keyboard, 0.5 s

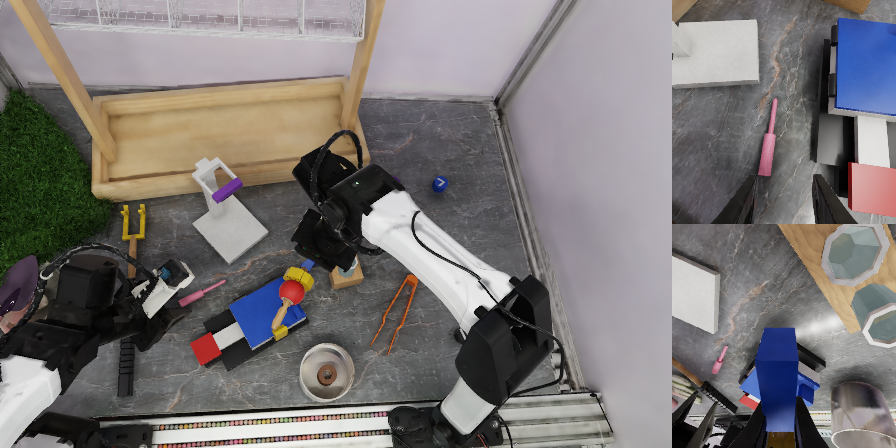R 39 730 279, -27 96 -4, 88 23 -41, 18. L -189 787 208, 52 74 42, 64 -1 -77, 36. Camera 865, 10 90 43, 99 -11 0

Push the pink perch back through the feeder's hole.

R> x18 L> a2 f20 w15 k2 e2 j2 x1
